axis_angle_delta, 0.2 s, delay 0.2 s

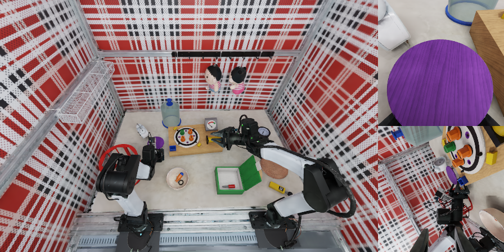R 339 -50 204, 37 86 -34, -46 -15 -87, 31. L 375 281 34, 85 0 -52, 0 -100 0, 76. Camera -140 91 837, 66 -2 -75, -2 -100 1

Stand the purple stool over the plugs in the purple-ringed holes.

right position: 0.0 0.0 0.0; gripper: 3.2
left position: 0.6 0.0 0.9; rotation: 0.00 -1.00 -0.06 1.1; gripper: 6.4
